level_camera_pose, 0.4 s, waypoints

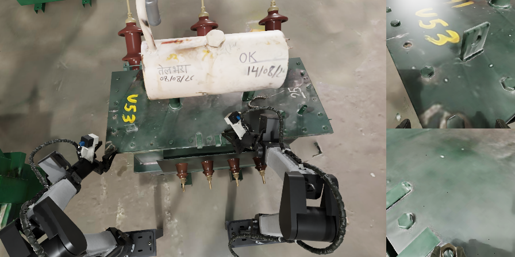R 113 785 303, -69 57 45, 63 16 76, 14. L -332 779 247, 44 46 77, 88 -7 -46, 70. Camera 803, -1 92 38, 100 1 0
R528696326431557545563516576014 L417695312544546577588493454070

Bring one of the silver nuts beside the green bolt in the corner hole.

R514688323427549547559510580008 L417692309548538579587474459071
